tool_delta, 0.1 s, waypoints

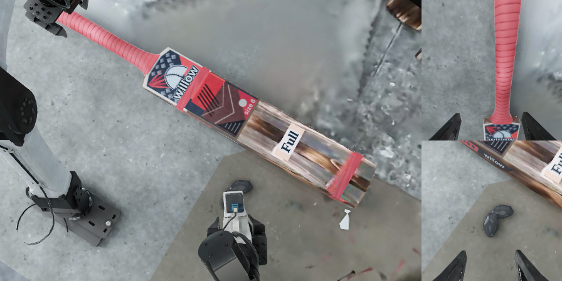R 46 718 -38, -3 83 56, 100 -2 8, 58. L -284 673 372, 0 100 -1, 52 1 85, 71. Camera 841, 0 99 17, 100 0 0

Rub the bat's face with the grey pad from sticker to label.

done
